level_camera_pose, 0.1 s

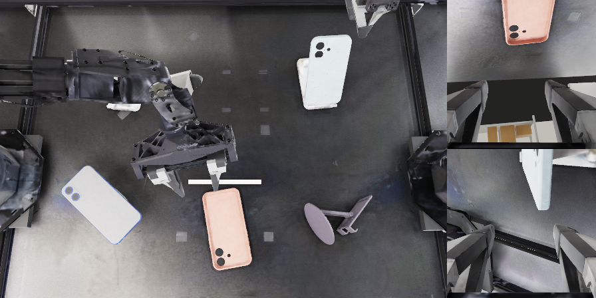R 226 615 404, 4 91 -41, -8 41 91, 49. L -49 644 122, 20 86 -48, 98 -14 15, 49. Camera 805, -1 96 28, 100 1 0
R557654351504591459492541591049 L488661281520586452598486515049

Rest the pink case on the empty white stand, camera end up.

R557654351504591459493541591050 L494667280517586452598490515050
